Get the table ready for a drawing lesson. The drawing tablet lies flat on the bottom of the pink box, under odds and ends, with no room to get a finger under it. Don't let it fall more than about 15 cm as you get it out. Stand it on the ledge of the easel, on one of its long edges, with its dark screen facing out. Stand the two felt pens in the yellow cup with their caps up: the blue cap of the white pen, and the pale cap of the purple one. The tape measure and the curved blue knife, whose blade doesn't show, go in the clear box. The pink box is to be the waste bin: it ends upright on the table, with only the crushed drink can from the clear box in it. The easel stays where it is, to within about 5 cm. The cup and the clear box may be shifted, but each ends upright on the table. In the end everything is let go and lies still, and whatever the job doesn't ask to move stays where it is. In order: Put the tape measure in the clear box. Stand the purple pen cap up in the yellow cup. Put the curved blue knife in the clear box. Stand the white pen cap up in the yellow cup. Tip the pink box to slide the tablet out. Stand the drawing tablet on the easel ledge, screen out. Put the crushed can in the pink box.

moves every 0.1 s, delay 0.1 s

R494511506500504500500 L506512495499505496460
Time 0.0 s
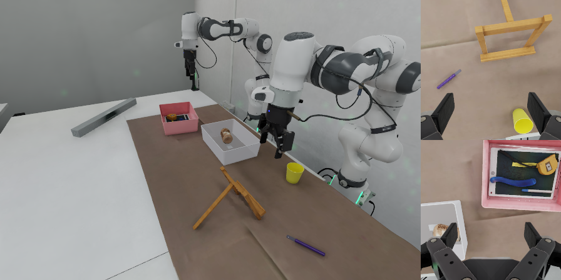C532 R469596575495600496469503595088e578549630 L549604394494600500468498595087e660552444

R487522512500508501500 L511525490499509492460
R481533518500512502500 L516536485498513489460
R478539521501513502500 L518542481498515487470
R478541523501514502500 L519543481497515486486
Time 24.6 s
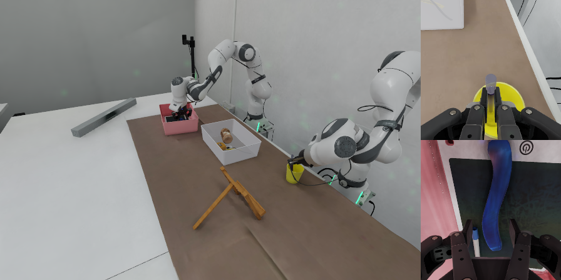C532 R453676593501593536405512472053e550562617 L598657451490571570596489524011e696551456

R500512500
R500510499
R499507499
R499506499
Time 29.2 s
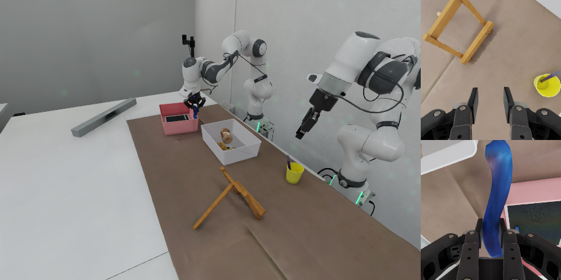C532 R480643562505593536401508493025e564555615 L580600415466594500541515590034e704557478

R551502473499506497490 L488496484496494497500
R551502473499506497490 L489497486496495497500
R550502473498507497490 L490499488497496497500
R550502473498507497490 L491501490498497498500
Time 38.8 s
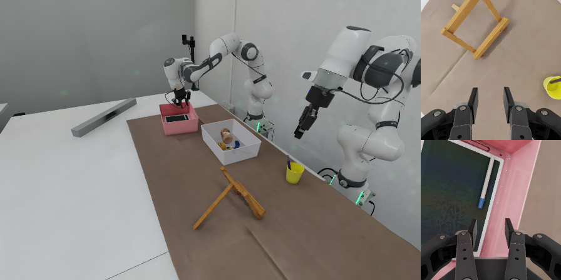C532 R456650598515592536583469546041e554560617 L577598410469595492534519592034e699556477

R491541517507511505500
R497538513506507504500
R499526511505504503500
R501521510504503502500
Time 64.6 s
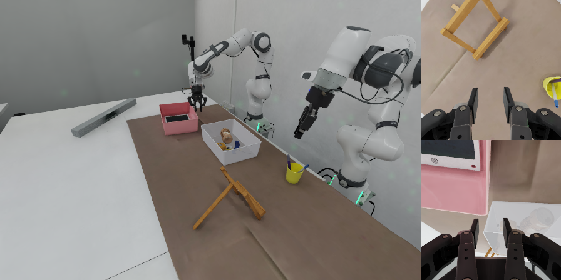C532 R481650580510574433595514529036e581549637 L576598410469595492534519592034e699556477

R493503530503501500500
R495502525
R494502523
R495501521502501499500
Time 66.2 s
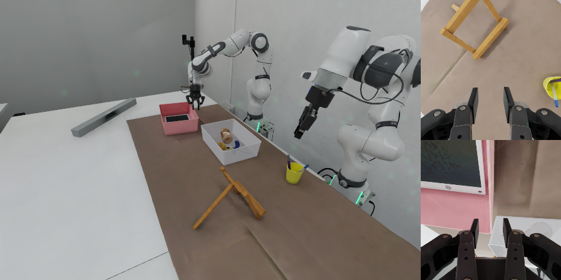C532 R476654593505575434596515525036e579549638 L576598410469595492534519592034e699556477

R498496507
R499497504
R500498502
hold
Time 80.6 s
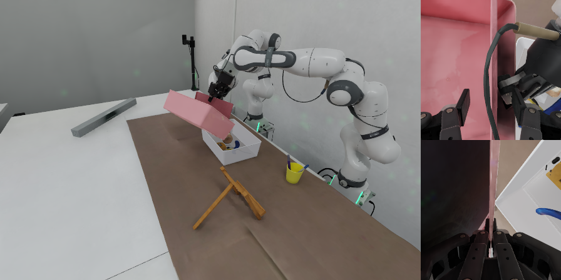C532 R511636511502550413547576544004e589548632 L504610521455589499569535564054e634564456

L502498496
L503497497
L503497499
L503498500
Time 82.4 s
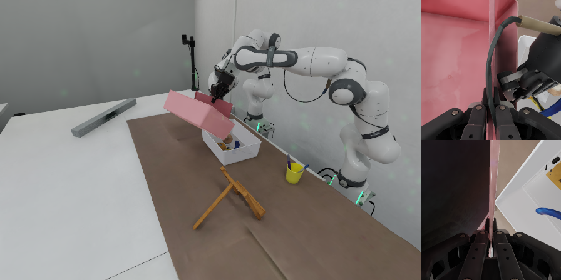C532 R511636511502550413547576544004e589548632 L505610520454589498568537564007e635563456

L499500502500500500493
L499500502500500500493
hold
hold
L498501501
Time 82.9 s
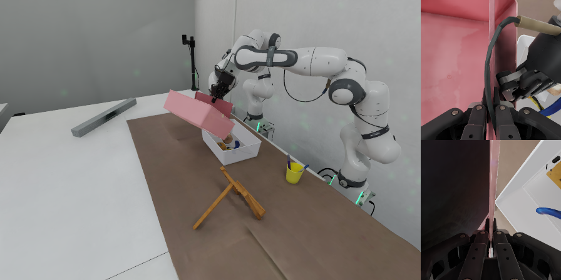C532 R511636511502549413547576544004e589548632 L505610520454589497568536564007e635563456

L498501501
L498501500
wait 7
L502486504
L506472508
L510459511
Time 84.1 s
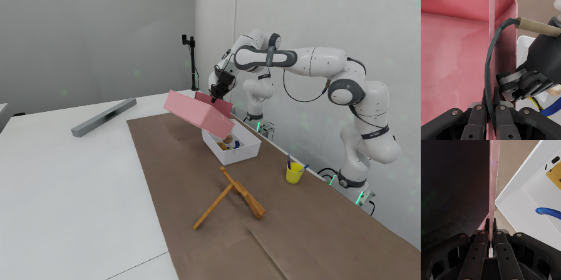C532 R511636512502549413547576544004e589548632 L505609521454589498568536564007e635563456

L512460510
R499502500 L514457510
R499502500 L515455510
R499502500 L517452510
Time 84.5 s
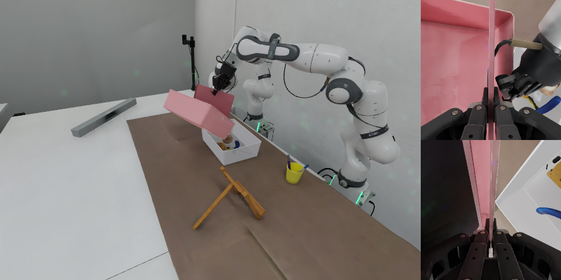C532 R511636512502549413547576544004e589548632 L507599524454589498567537565007e635563459

R499502500 L514459509
R499502500 L514458508
R499502500 L514457508
R499502500 L515453508
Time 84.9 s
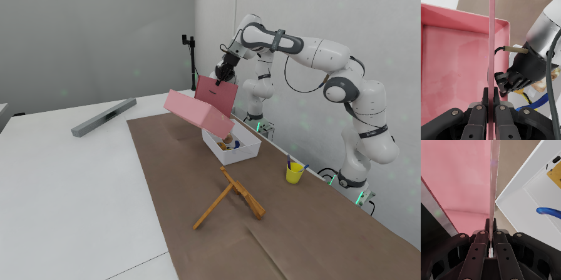C532 R511636512502549413547576544004e589548632 L511587527454589497566536566007e635564462

R499502500 L512460507499503499493
R499502500 L519464499500503499493
R499502500 L525468491500503499493
R499502500 L526473486499503499493
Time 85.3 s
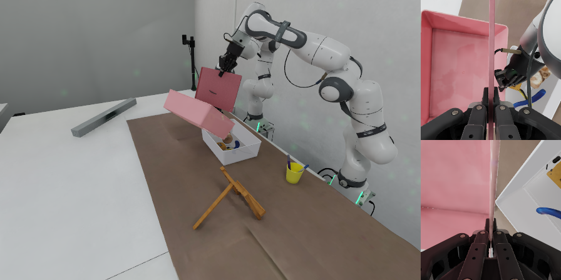C532 R511636512502549413547576544004e589548632 L514577529454589497565536566007e635564465

R489502510501501499497 L535478478499504499493
R479502521501502498497 L542483470498504499493
R472502531502502497497 L547490463497503500493
R470501536501502496497 L549496457495501501493
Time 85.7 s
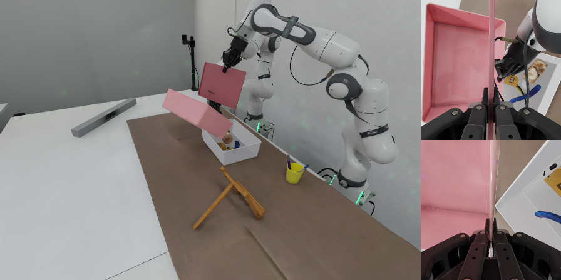C532 R507636515500550414547576544004e589548633 L520570525455589502568532566007e641560463

R473499537501502494497 L550502456493500501493
R476498537502502494497 L549506455492499501493
R479497537502502493497 L547508455493498502493
R481495537502503492497 L545507455494498502493
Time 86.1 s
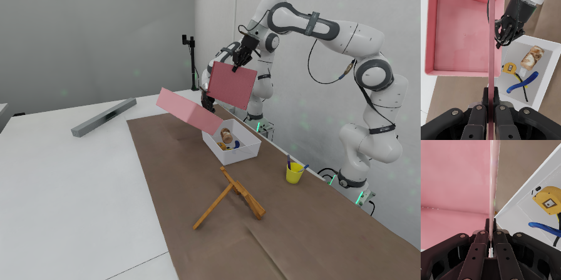C532 R496638529499553415553572545004e587548634 L533568513456590502569532565007e662553463

R482492537502503492497 L533513453496499501493
R482490538502504492497 L521519451499501499493
R484488539503504491497 L510525452501502497493
R486487540503505491497 L504529453503504496493
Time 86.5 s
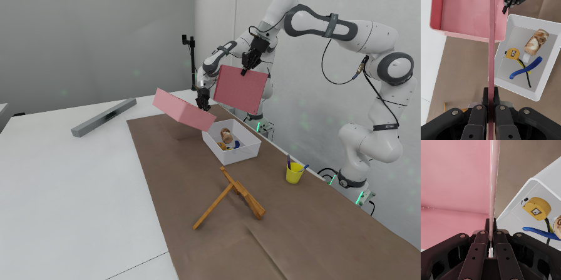C532 R489638539498556417559567545004e587548635 L539570501457590500569533564007e675551467

R488487541503505490497 L502529456504504495493
R490486541503506490497 L502526458504505495493
R492486542504506489497 L504524460504505496493
R493486543504506489497 L504522462505505496493
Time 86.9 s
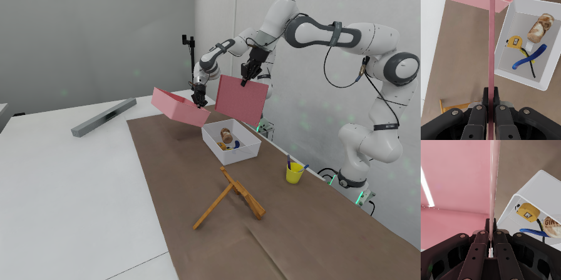C532 R483637553498560420568559543004e587548637 L538578487463593504573527563007e676551465

R494486543504507488497 L503522463506505496493
R494486543505507488497 L502522463506505495493
R495487543505507488497 L501522463506505495493
R495487543505507488497 L501522463506505494493
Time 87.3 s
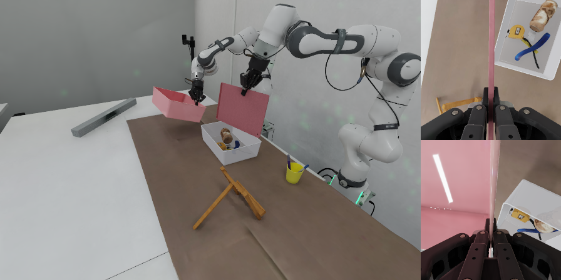C532 R479635567499565424578548540004e589548639 L537584474467594508576521562007e675550462

R495488543505508487497 L502522464507505494493
R494488544505508487497 L502521464507505494493
R494494543505508487497 L502520464507506495493
R493500542506508487497 L502518465508506495493
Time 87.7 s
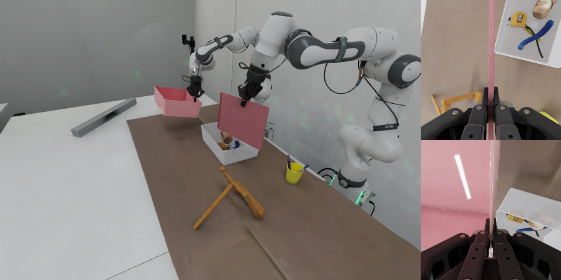C532 R477633581500570428586536535004e589548640 L535591460474596512578514561007e671550459

R493514536506507487497 L502517465508506495493
R493526530505506488497 L501515465508506495493
R494538519504505489497 L500514466508506495493
R494546511504503490497 L499513466509506495493
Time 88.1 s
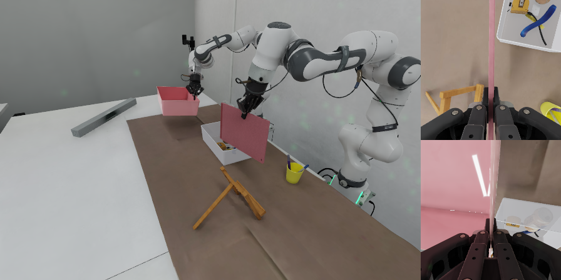C532 R475636593501573432592526529004e587548641 L535599447480597517581506558007e666551454

R496550505504502492497 L498512466509505495493
R497551501503502494497 L497512466509505495493
R497547499503502496497 L497511466509506496493
R499544497501501497497 L497511465509506496493
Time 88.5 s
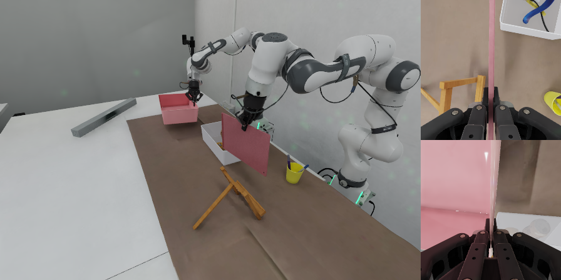C532 R474649596505576435595516527004e579549639 L534606434487597522583498556007e659553448

R499536494 L497510465509506496493
R499531492499500500497 L497510464509506496493
R499524492 L496509464509506496493
R500519491 L496509463508506496493
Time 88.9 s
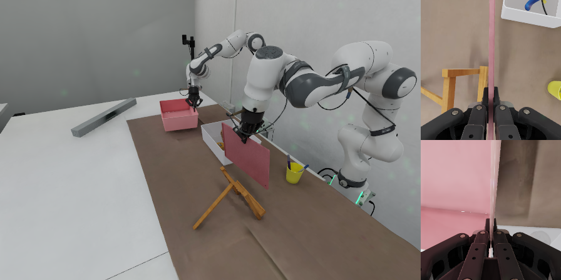C532 R474660597507577436596513526004e574550637 L533612422494596527584490553007e651556441

R500513491 L496508464508505496493
R500510491 L497506467507505497493
R500508492 L498503472505505498493
R500507492 L500497482504504499493
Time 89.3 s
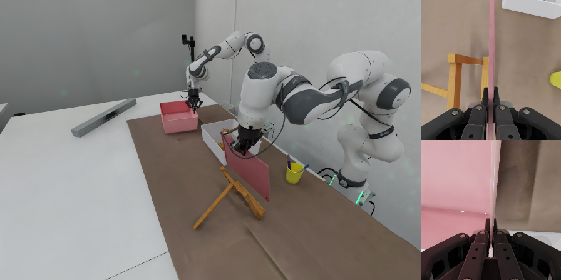C532 R474663597507577437596512526004e572550636 L532618411500594533585482550007e642562433

R500507492 L501494486503504499493
R500506492 L503492488503504500493
R500506492 L503492488503504500493
R500506492 L504493488503504500493
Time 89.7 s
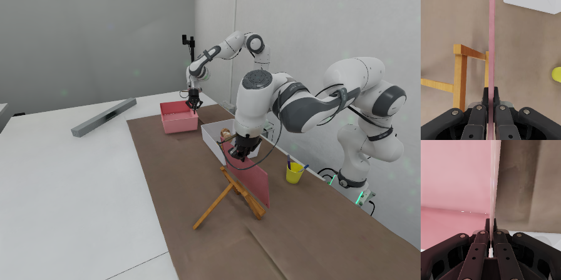C532 R474663597507577437596512526004e571550636 L530621407503594535585480548007e638566429

R500506492 L504494489503504500493
R501506493 L504494489503504500493
R501505495 L504494490503503501493
R500502497 L504493490503503501493
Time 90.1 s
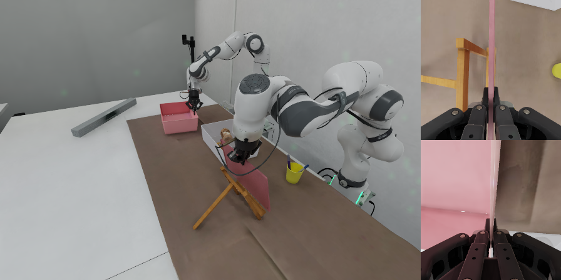C532 R474665595506576436596514526004e571550636 L530622404505593535585478547007e635568427

L505492492503503501493
L506490495503503501493
L505489497503503502493
L506489498503503502493
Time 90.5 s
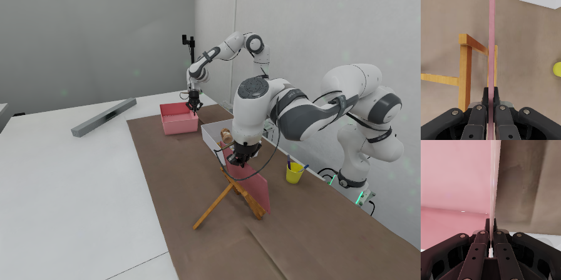C532 R474665595506576435596514526004e570551635 L530623402505593536585477547007e634570425

L506488499502503502493
L507488499502503502493
L506490500502502502493
L504492501
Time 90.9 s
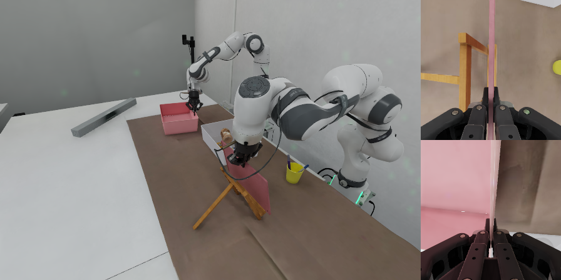C532 R474665595506576435596514526004e570551635 L530622401505593536586477546007e634570425

L503495504
L502496505
L501498506
L501499504
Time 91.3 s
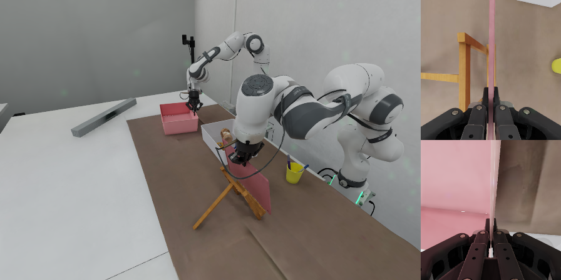C532 R474665595506576435596514526004e570551635 L531620401505593537587478544007e634570425

L501501503
L502502501
L502502501
hold
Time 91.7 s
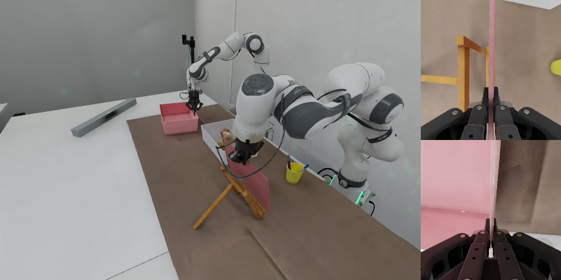C532 R474665595506576435596514526004e570551635 L531620401505592538587477544007e635570425

hold
hold
L498500499
L498500499
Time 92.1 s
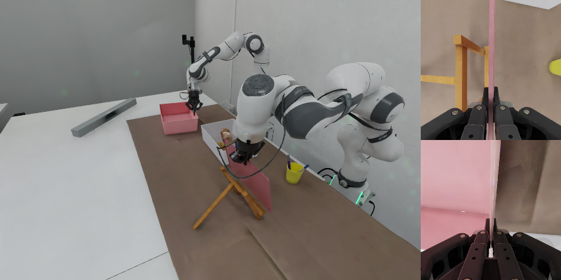C532 R474665595506576435595514526004e570551635 L532620402505592538587477544007e635569425

L497501499
L498501499
hold
hold
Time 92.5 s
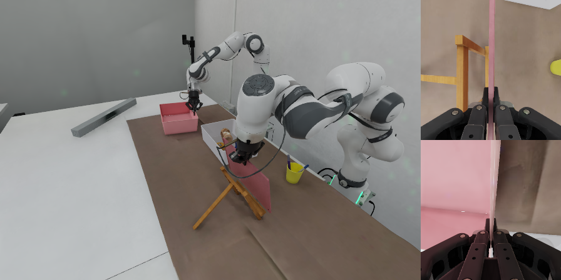C532 R474665595506576435595514526004e570551635 L531620402505592538587478544007e635569425

hold
hold
R501499501500500499540 L496510496501500498493
R501499501500500499540 L493519493502500496493
R501497501500500499540 L491525491503499494493
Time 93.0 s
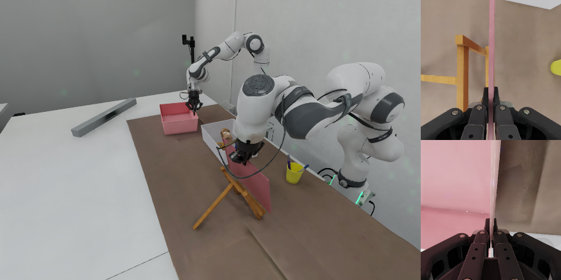C532 R474665595506576435595515526011e571551636 L531621401505592538587477544007e635570425

R503498501500500499540 L490527490504499494493
R509486498502501498540 L490522491503500494493
R514475495503501498540 L491516493502500495493
R520465492505501497532 L493510495501500495493
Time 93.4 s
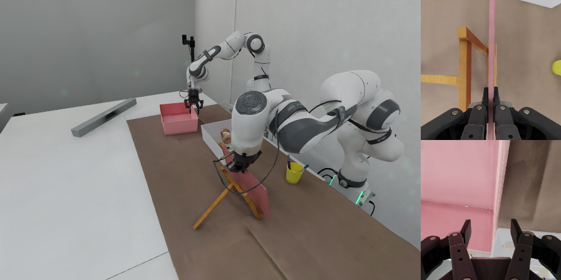C532 R473661594505576435595516526062e573550636 L530628399508591541586472544007e631574422

R520472493506501497519 L494505497500500496493
R527481485509501497507 L495504498499500496493
R534492479512502496500 L496505499499500496493
R540503472515502496500 L497506498499500496493
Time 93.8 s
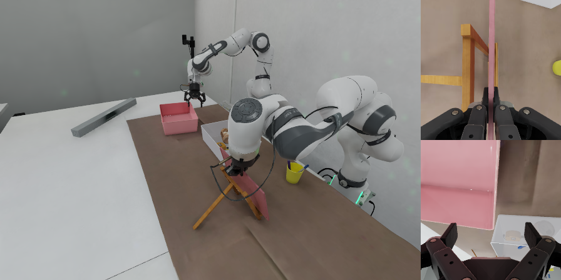C532 R476650591505577437596515525088e581549638 L529630399510590543585470543007e629577420

R540508468517503497500 L497507498499500496493
R540511467518503498500 L497506497499500496493
R539511469518504498500 L497505497499500496493
R537511471518504499500 L497504497499500496493
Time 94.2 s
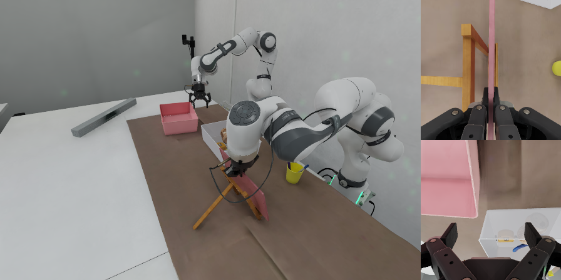C532 R487649579507585447596508526088e590548638 L529631399510589544585469543007e628578420

R536510472517504499500 L498503497498500497493
R535510472517504499500 L498503497498500497493
R534510472517504499500 L498502498498500497493
R533509472517504500500 L498501497498500498493
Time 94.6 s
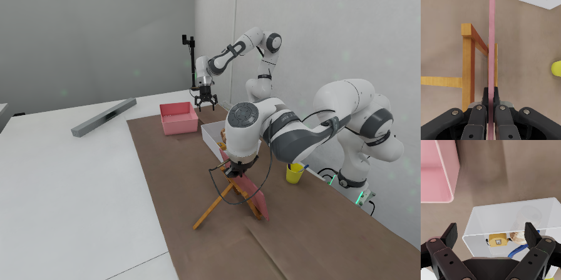C532 R497649569509591460597501524088e596548637 L529632399512589544584467543007e627580419

R532509471517504500500 L497500496
R531508471517504501500 L498499495
R529506470516503501500 L499498496
R528504468516503500500 L500497497
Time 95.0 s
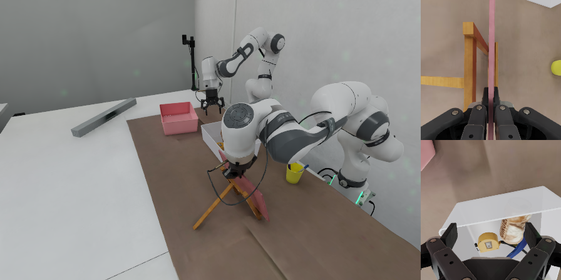C532 R508650559509596474598496521088e599549635 L528633399513589543584467543007e625582419

R528503468516503499500 L500497499
R528504467517503498500 L501497500
R526507465517503498500 L501498501
R515509473513502498500
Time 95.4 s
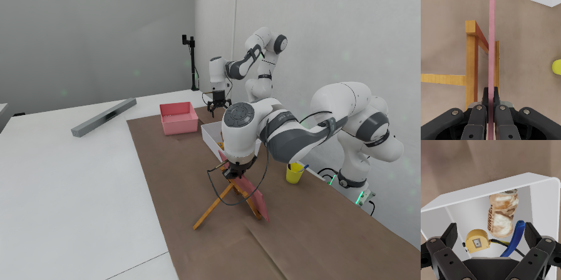C532 R518649549508599488598494517088e600549633 L528632398513590543584467544007e625582419

R511519476510501498500
R507525481509501498500
R508528483509502498500
R505523486507501498500
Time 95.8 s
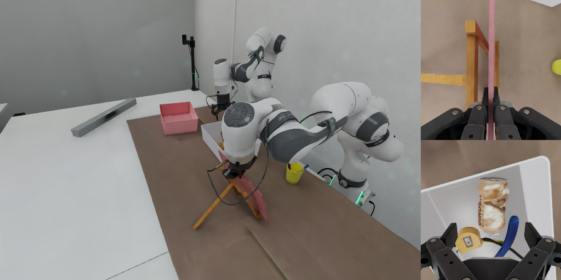C532 R524651544509600496598492515088e597549630 L528632398513590543584467544007e625582419

R502522488505501499500
R499522491504500500500
R497522493504500500500
R497522493503500501500
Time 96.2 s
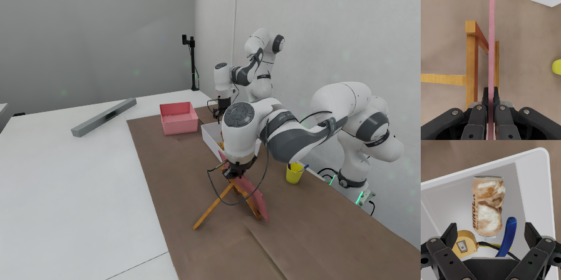C532 R526655542511599499598489515088e593549628 L528632398513590543584467544007e625582419

R498522492503500501500
R498522493503501501500
R499522494503501501500
R499522494503500502500
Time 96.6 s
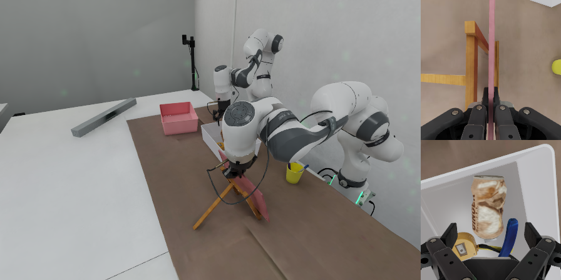C532 R526658541512599500598488514088e591549626 L528632398513590543584467544007e625582419

R499520495502500502500
R499518496
R499515497
R500514497
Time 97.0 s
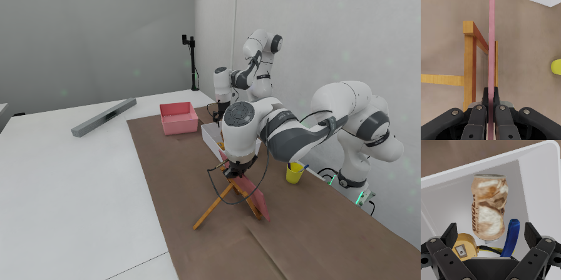C532 R526660541512599500598488514088e590549626 L528632398513589543584467544007e625581419

R500513497
R500512497
R500509498
R499505499
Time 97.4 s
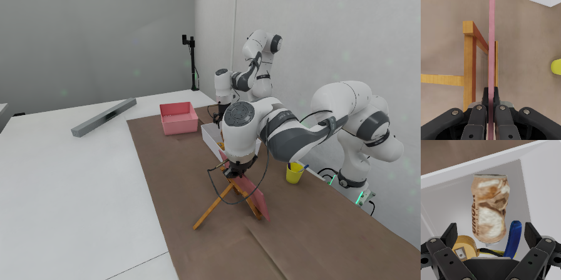C532 R526663540510599501598490514088e589549625 L528632398513589543584467544007e625581419

hold
R499498500
R499497500
R499497500
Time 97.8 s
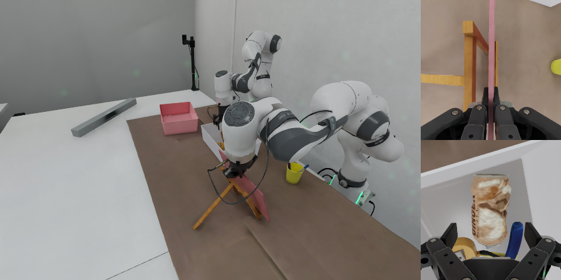C532 R526664540510599501598489514088e588549624 L528632398513589543584467544007e625581419

R499497500
R499497500
R499497500
R499497500
R499497501
R500498501
R500499502
R500499502
R500499502
R502511502 L500500500500500500540
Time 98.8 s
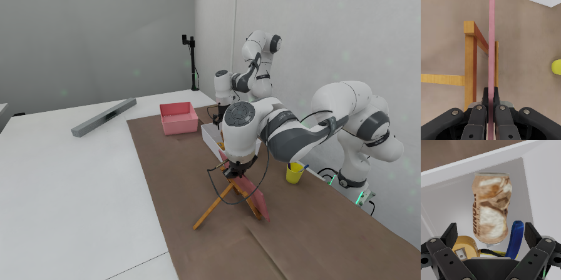C532 R525664539510599501598490514088e588549624 L528632398513590543584467544007e625581419

R503524502 L500500500500500500540
R504534502 L500500500500500500540
R505542501 L500500500500500500540
R506541499 L499500500500500500540
